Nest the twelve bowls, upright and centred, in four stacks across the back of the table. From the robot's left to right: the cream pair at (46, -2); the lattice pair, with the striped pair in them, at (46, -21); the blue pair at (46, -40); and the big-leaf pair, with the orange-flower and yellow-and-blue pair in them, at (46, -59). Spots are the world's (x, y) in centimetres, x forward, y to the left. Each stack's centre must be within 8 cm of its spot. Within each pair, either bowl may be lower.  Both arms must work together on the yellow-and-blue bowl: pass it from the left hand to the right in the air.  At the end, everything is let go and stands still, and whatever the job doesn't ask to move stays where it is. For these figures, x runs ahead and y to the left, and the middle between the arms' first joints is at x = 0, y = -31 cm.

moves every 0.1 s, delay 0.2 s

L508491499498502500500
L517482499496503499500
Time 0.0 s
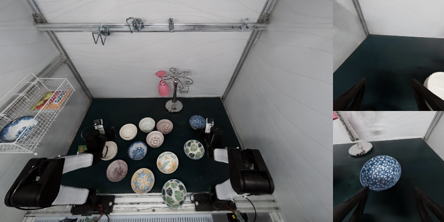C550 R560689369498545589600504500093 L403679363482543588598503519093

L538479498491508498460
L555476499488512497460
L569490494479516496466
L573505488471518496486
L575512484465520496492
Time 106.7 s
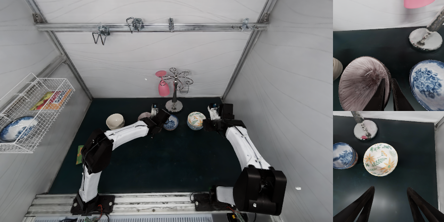C550 R561668360492580559599499516071 L481674379484566573599513510015

hold
L500500500500500500485
L500500500500500500485
L500500500500500500495
L500500500500500500495
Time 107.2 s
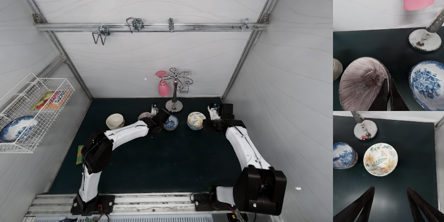C550 R561668360492580559599499516071 L481674379484566574599512510006

L500500500500500500495
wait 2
L500500500498500503495
L500500500496499505495
L500501501493499510495
L500508500489499514495
L497520497487499517495
L492528493486499519495
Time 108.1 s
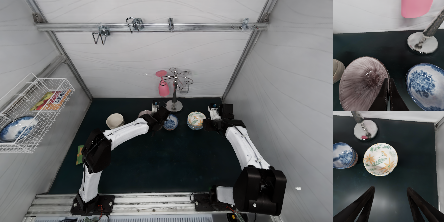C550 R561668360492580559599499516071 L483668381484566573599513510006

L489528490487499517495
L490522491490499515495
L492517493493499512495
L494515495496499510495
L494516496497499508495
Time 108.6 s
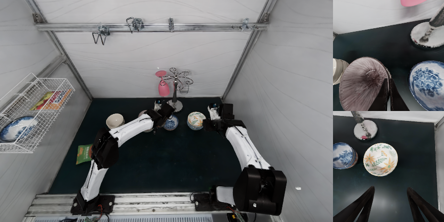C550 R561668360492580559599499516071 L483671381476572565597525508006

L494516497498499508495
L495515498498499508495
L495514498498499507495
L496510498499500505495
L498501499
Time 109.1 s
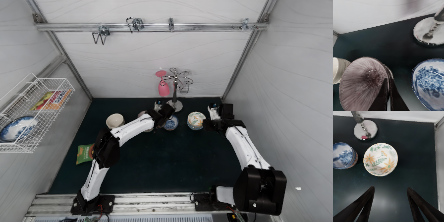C550 R561668360492580559599499516071 L481674380472572563595529508006

L500497500
L500497500
L501498500
L501498500
L501498500
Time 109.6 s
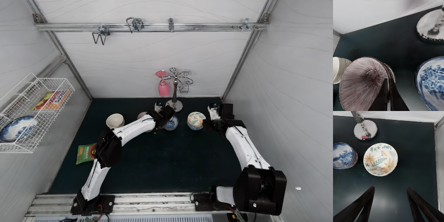C550 R561668360492580559599499516071 L480676380469572562594533508006

L500497500
L500496500
L500496500
L501494500
L501494500
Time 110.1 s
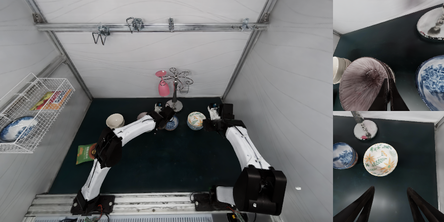C550 R561668360492580559599499516071 L480677380469572562594534508006

L501494500499500497495
L501494500498500496495
L501494500497500495495
L502495500496500494495
L503495499497500495495
L502495500498500495495
L502496500498499496495
L502497500498499496495
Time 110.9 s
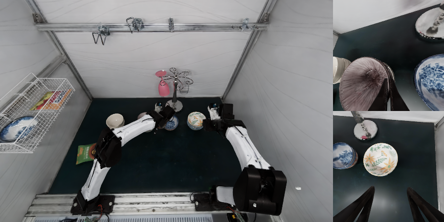C550 R561668360492580559599499516071 L481676379471573562594532506006

L501497500499499496523
L500501500499499498523
L499503499499499499517
L499507499
L502493499
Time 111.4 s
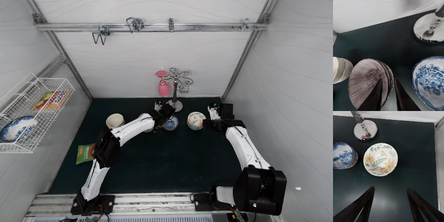C550 R561668360492580559599499516071 L482673380473574562596529507027

L504477499
L498462495497504499500
L490465488495509500500
L465487472489521499513
L447492464488531495513
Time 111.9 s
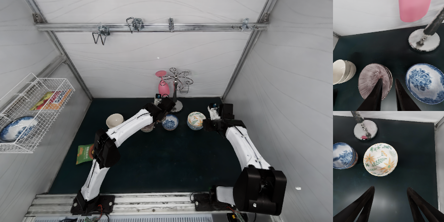C550 R561668360492580559599499516071 L483660381478573564597522507027

L439493462490538490507
L450486472494542483500
L469495479497541484500
L482509479497540487500
L495522482497532492532
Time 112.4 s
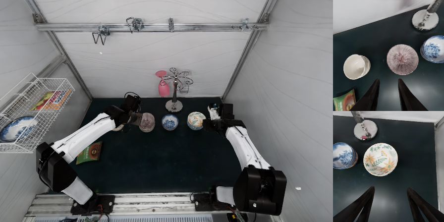C550 R561668360492580559599499516071 L454653365503583555597511478039

L502526486497525495532
L509518493500518496517
L511510499502513497500
L510505501502509498500
L509503503502506499500
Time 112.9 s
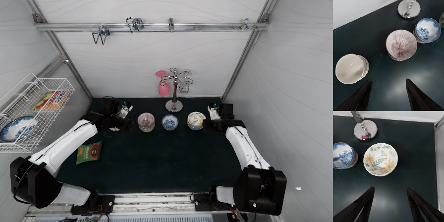C550 R561668360492580559599499516071 L446658358524585547588501453070

L507504502502505499500
L506504502502504499500
L505505502501504499500
L504504501
L502503501
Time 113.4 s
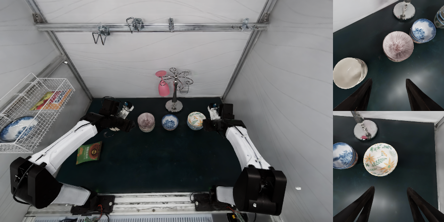C550 R561668360492580559599499516071 L447658358527584547586501449070

L501504500
L500504500
L500504500
L500503500
L500503500
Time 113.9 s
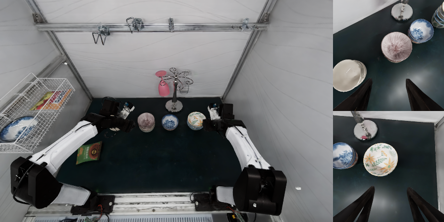C550 R561668360492580559599499516071 L448658358529583548585501447070

L500503500
L500503500
L500503500
hold
hold
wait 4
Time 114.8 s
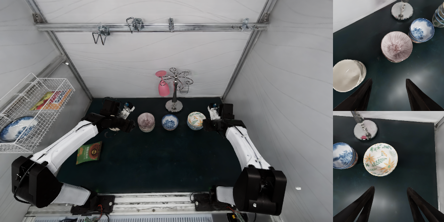C550 R561668360492580559599499516071 L448658358529583547585501447070

hold
hold
hold
hold
hold
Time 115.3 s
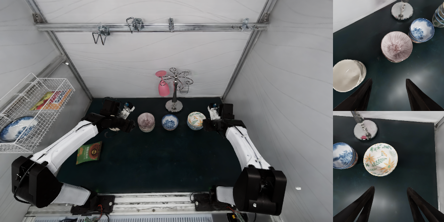C550 R561668360492580559599499516071 L448658358529583547585501447070

hold
hold
hold
hold
hold
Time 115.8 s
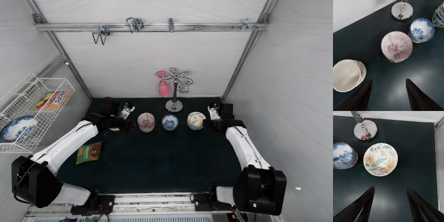C550 R561668360492580559599499516071 L448658358529583547585501447070

done
